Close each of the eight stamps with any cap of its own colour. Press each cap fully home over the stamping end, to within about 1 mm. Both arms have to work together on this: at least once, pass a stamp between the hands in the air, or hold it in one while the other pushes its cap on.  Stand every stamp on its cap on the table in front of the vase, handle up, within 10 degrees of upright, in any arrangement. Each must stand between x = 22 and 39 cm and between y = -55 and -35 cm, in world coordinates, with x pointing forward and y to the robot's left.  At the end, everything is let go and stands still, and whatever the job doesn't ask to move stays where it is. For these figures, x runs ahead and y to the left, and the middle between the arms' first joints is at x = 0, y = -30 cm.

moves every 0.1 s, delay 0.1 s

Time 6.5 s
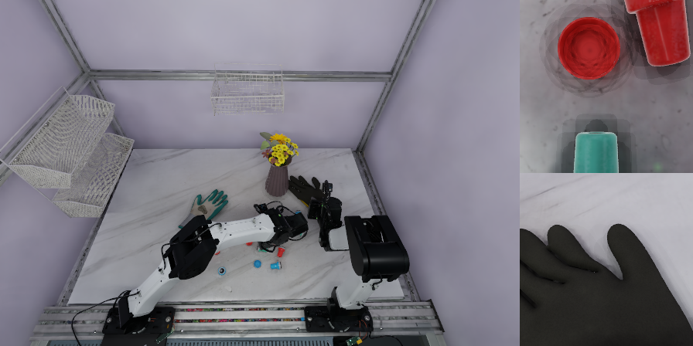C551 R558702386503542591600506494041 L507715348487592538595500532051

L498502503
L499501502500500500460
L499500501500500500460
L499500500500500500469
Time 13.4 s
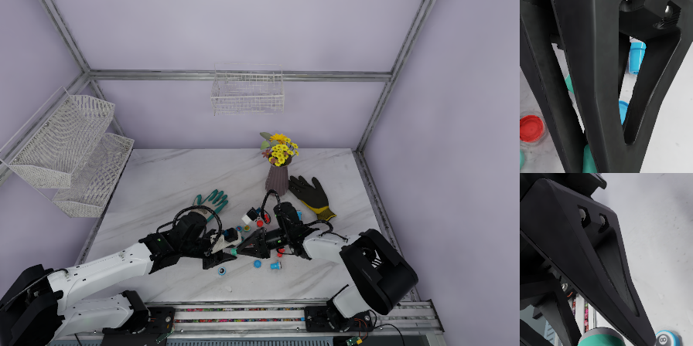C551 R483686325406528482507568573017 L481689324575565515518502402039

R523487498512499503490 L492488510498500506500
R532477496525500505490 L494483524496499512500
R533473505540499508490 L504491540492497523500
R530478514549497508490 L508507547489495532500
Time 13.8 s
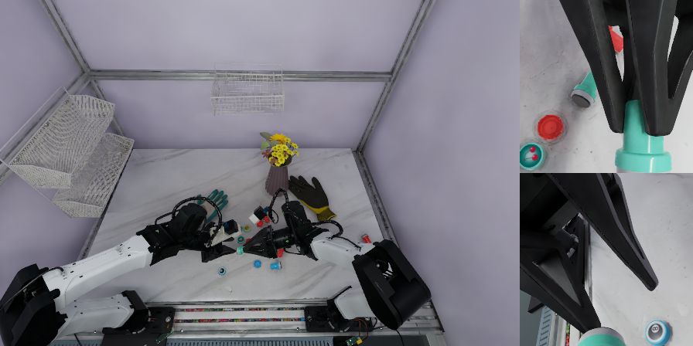C551 R491679325404526489505553585017 L482681333570570517521502402039

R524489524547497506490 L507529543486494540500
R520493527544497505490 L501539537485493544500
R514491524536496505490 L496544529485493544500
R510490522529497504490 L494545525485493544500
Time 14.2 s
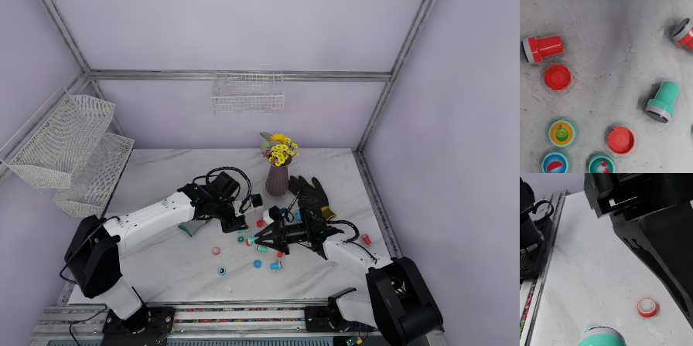C551 R498678333403524498502515599017 L490687352540591512528500404039

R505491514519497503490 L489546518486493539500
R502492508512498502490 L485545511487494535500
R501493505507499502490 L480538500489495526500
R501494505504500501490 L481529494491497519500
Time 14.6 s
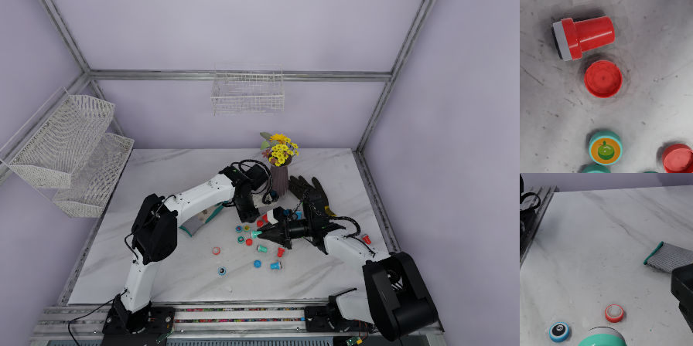C551 R499677335402522499499502600017 L492700361510599505533501406039

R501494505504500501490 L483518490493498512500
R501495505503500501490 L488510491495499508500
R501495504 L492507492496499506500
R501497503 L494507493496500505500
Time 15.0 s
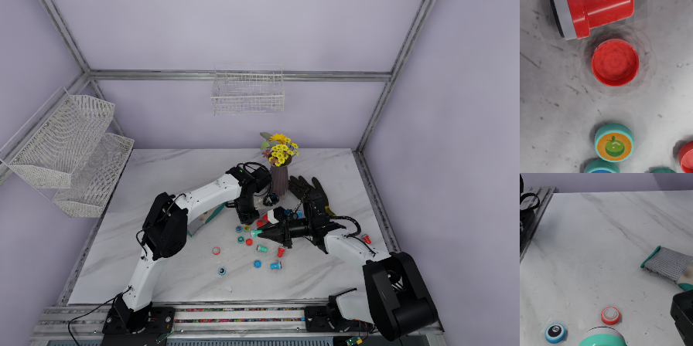C551 R499676336402521499499499600017 L490703361504600503535501406039

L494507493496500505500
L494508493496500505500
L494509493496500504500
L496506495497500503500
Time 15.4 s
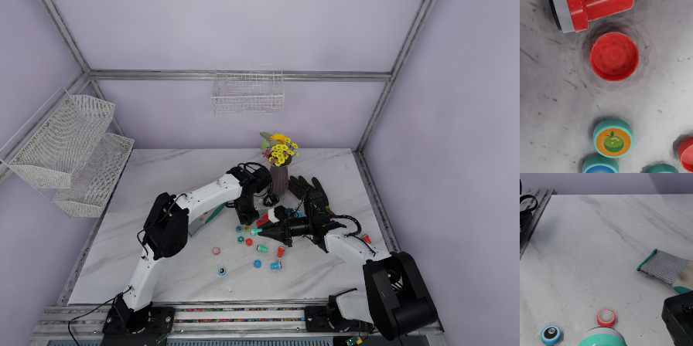C551 R500675336402521499499499600017 L489704360501600501535500406039

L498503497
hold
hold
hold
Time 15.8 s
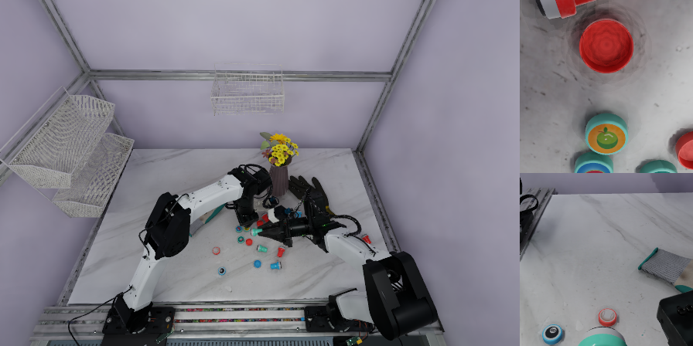C551 R500676336402521499499499600017 L488705359499600499535500406039

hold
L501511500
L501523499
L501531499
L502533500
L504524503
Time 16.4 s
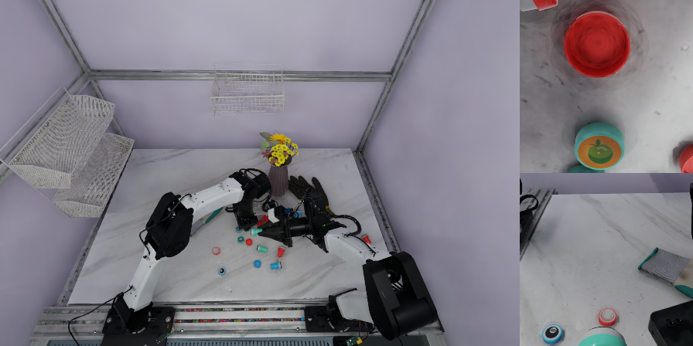C551 R500676336402521499499499600017 L487712357497600497535498406039

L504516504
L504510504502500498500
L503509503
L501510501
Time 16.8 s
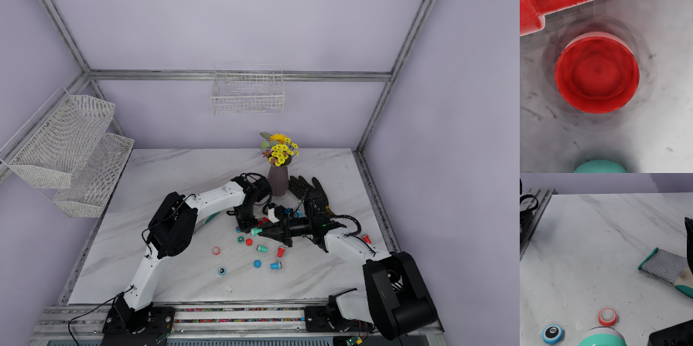C551 R500676336402521499499499600017 L488715358498600499535499406039

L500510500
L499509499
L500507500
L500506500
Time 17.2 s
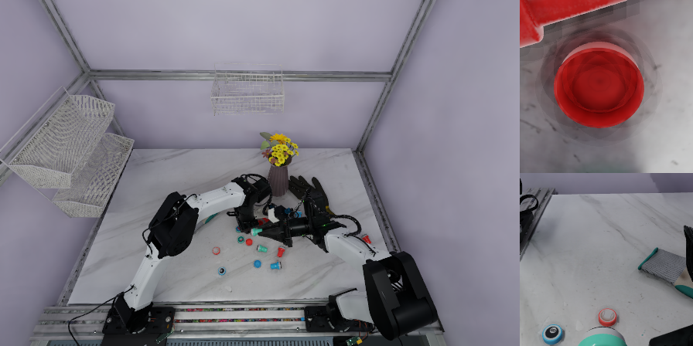C551 R500676336402521499499499600017 L488716358499600499535499406039

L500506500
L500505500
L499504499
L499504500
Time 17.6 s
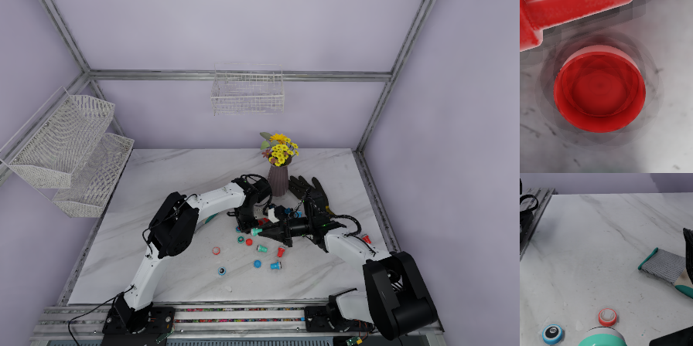C551 R500676336402521499499499600017 L488716359499600499535499406039

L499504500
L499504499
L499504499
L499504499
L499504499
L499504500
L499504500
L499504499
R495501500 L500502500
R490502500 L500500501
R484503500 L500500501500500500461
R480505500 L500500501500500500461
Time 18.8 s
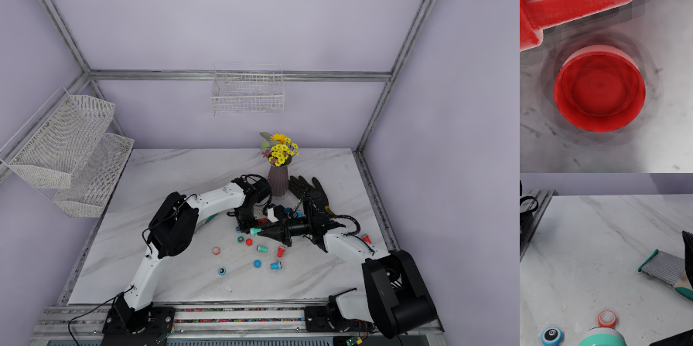C551 R498675336402520498498499600017 L488716358499600498535499406024

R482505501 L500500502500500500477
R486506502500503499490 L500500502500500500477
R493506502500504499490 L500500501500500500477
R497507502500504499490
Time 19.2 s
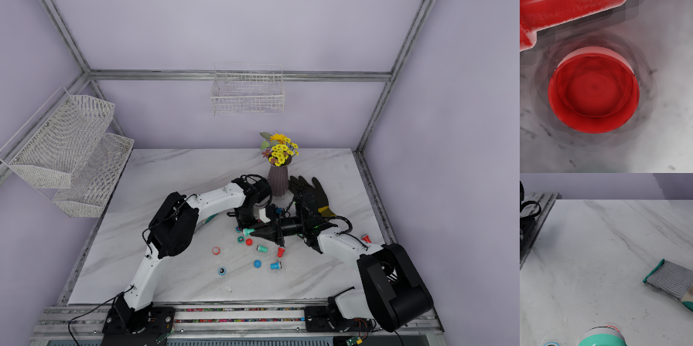C551 R493675336402520497497498600017 L488716358499600498535499406024

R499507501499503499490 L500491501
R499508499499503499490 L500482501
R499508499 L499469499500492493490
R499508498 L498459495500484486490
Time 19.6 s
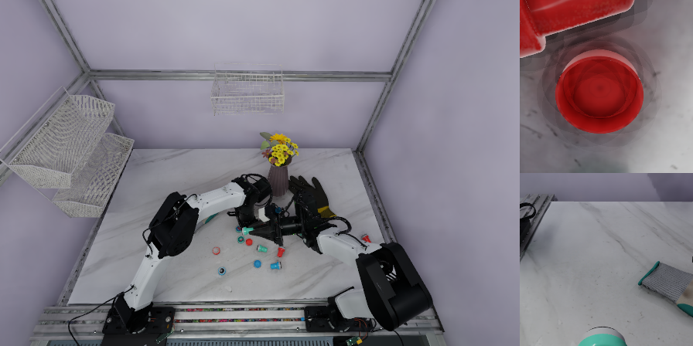C551 R493676336402520499499498600017 L489715359500600499536499407024

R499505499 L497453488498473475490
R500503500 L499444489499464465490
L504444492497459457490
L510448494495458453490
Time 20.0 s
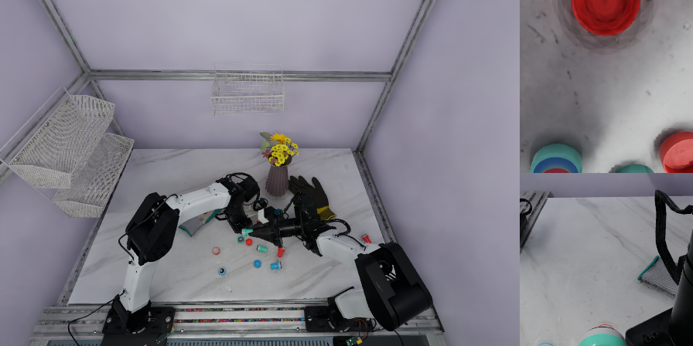C551 R492677336402521500500499600017 L482707352520598498561486422024

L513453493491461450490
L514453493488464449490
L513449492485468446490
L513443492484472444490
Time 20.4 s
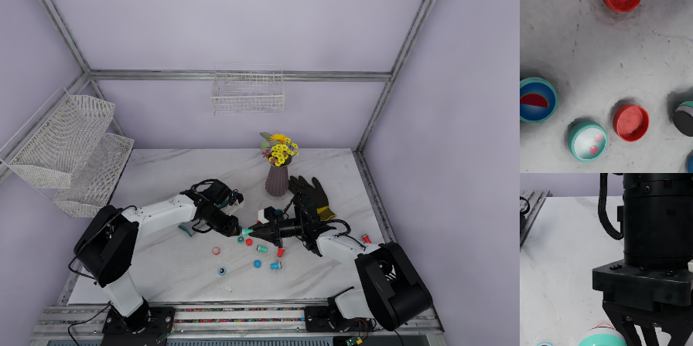C551 R492677336402521501500499600017 L479701346556583502575450457024

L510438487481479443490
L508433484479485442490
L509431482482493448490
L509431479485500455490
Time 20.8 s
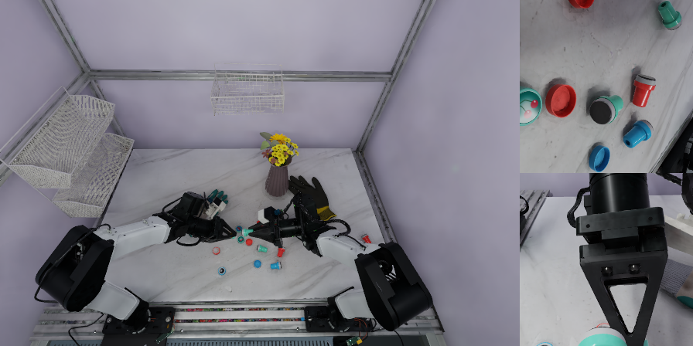C551 R492677336402521501500499600017 L478694340586550506550414494024

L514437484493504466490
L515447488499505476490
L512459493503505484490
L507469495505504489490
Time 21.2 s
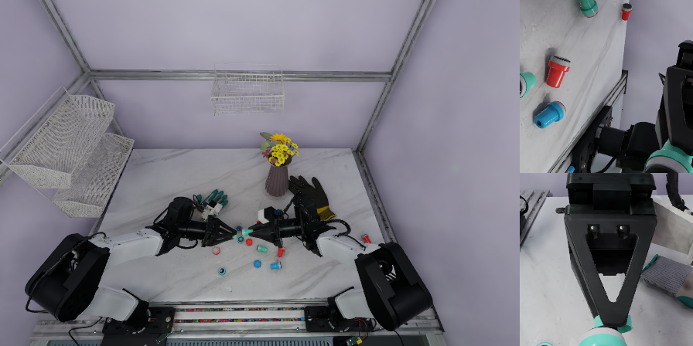C551 R492677336402521501500499600017 L481684337596529503529404505024

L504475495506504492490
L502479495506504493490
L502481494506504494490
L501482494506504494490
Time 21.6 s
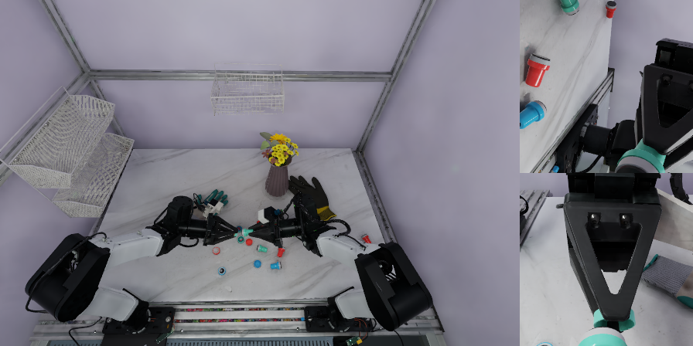C551 R492677336402521501500499600017 L482682337597526502526404505024

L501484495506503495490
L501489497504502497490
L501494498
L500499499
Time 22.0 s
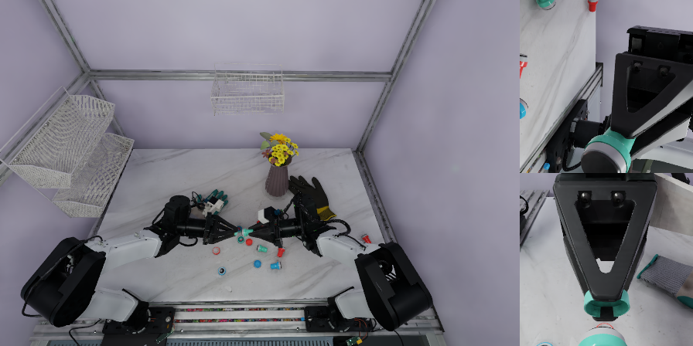C551 R492677336402521501500499600017 L482678336598522501522402500024

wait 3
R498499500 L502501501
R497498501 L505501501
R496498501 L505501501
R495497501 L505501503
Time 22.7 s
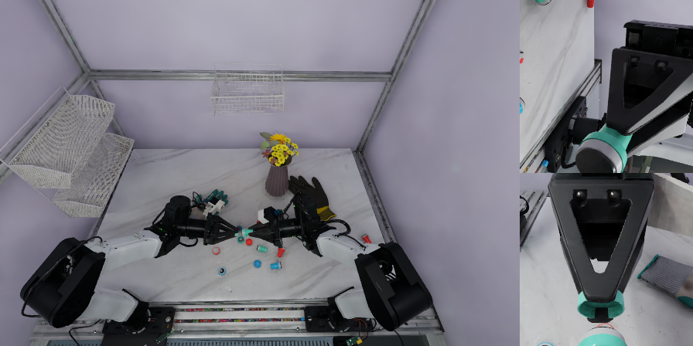C551 R492677336402521500500499600017 L483678335598522499522402500024

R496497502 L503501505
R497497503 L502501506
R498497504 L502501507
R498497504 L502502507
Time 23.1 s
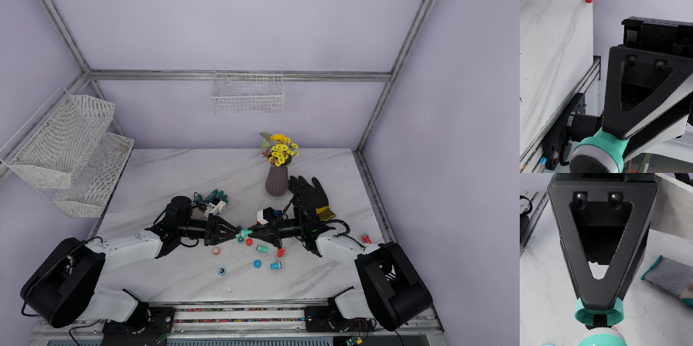C551 R492677335402521499499499600017 L483678335598521499521402500024

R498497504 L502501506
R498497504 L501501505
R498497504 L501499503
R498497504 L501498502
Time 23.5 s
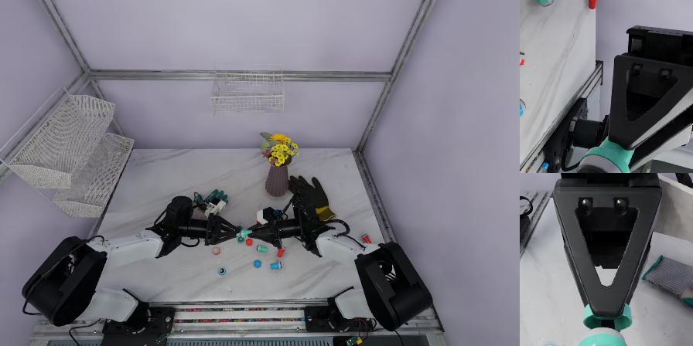C551 R492677336402521500499500600017 L484678336597522501522403500024

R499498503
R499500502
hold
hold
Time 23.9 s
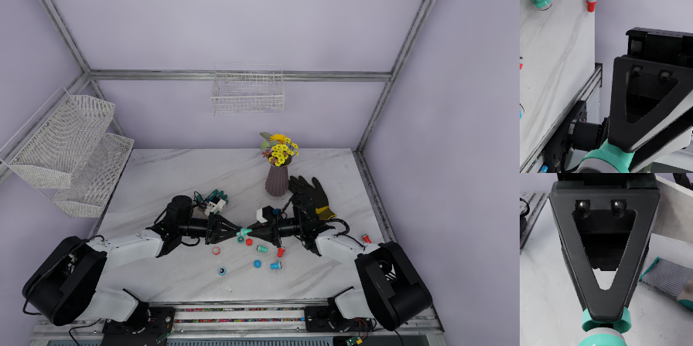C551 R491677336402521500500499600017 L484678336598522501522402500024

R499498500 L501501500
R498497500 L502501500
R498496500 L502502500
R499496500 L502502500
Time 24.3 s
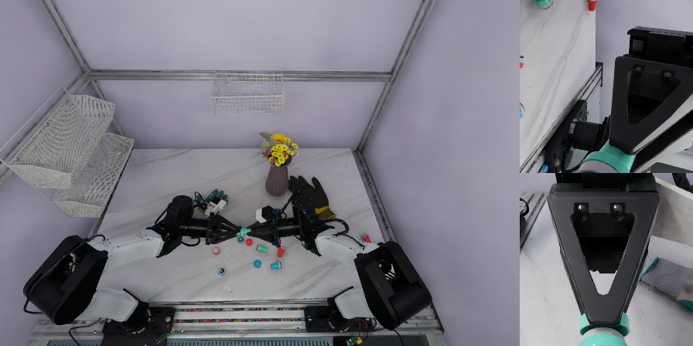C551 R491676336402521500500499600017 L484679336597522500522403500024

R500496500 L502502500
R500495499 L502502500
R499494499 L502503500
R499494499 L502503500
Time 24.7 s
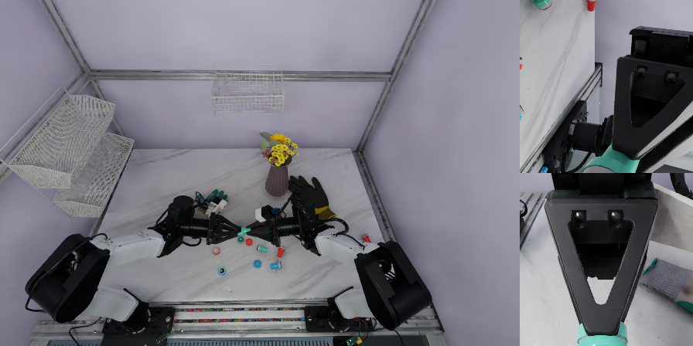C551 R491676337402521501501499600017 L485679336598522501522402500024

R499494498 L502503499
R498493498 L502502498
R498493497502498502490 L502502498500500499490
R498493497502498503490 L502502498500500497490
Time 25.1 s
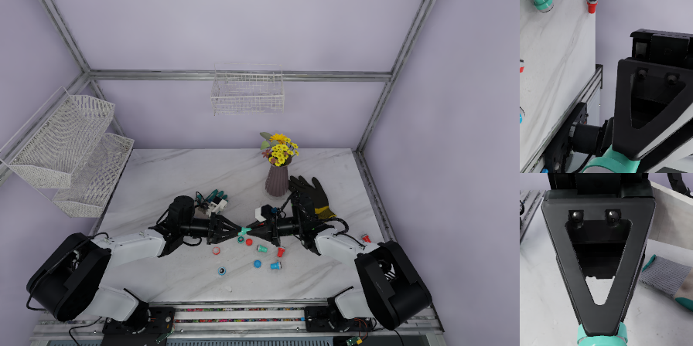C551 R491677337402522502502500600017 L485679337598522501522402500024

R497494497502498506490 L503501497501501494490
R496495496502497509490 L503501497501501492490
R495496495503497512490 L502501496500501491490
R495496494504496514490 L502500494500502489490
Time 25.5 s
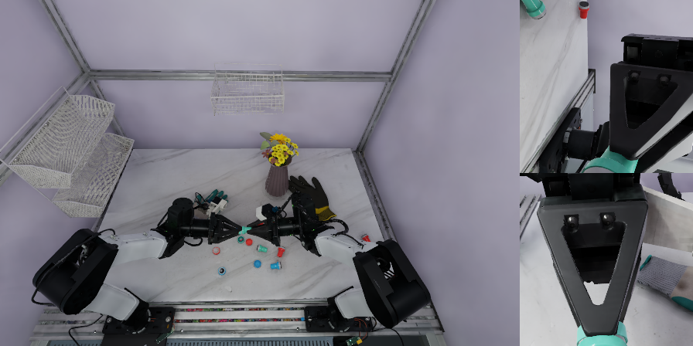C551 R491678338402519504505503600017 L485680338599517504517401501024

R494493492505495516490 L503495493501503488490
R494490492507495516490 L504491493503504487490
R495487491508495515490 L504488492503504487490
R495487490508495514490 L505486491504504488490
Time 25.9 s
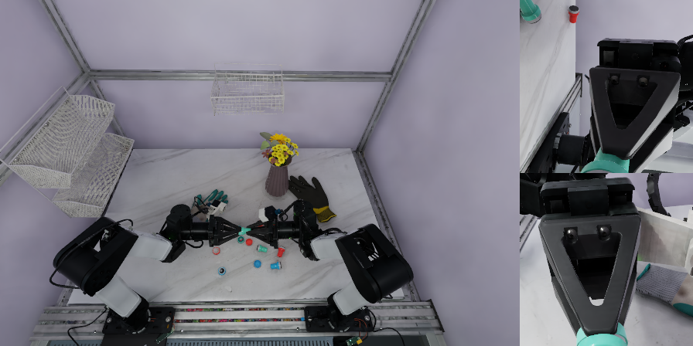C551 R490680339400508505505505600017 L485682339600507505507400502024

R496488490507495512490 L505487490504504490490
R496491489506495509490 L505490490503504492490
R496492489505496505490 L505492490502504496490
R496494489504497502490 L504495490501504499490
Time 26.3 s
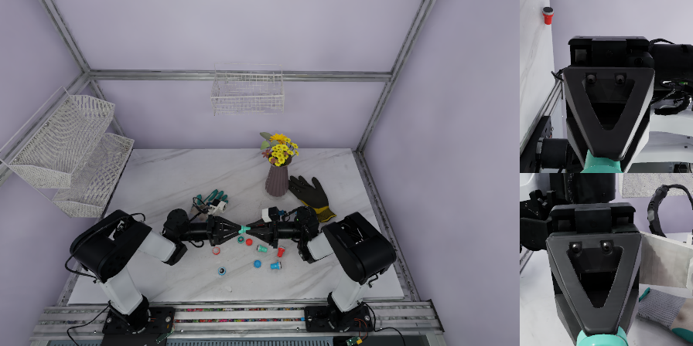C551 R490678339400499503503501600017 L485679339600499505499400499024

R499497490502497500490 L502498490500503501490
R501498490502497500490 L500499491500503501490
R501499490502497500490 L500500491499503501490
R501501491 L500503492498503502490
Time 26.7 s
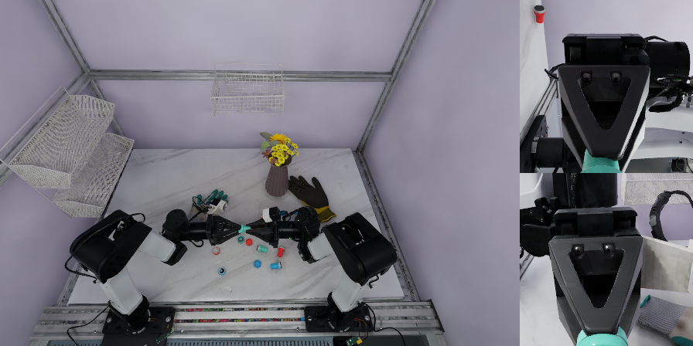C551 R490677339400499502502500600017 L485678338600498504498400498024

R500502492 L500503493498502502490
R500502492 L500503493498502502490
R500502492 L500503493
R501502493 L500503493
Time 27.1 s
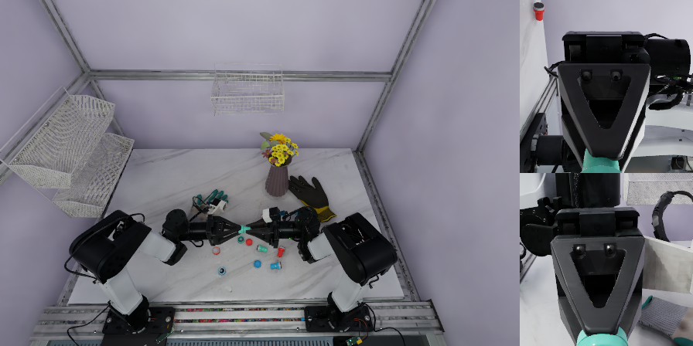C551 R490677338400499502502500600017 L485678338600498503498400498024

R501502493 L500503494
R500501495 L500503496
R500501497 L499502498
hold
